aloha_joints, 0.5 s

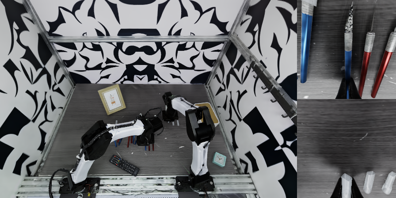R joints 16 118 84 -54 0 15, 376 -198 21, 4 2 -100, 0 -100 -2, 11. L joints -58 124 92 -57 1 -57, 217 -42 14, -1 0 -100, 0 -100 0, 7. Camera -121 -45 885, 63 -2 -78, -2 -100 1
[-1.013, 2.160, 1.614, -1.000, 0.009, -1.001, 0.07, 0.281, 2.055, 1.464, -0.934, -0.007, 0.263, 0.11]

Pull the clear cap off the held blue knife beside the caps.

[-1.013, 2.160, 1.614, -1.001, 0.009, -1.001, 0.00, 0.273, 2.054, 1.442, -0.960, 0.001, 0.257, 0.00]
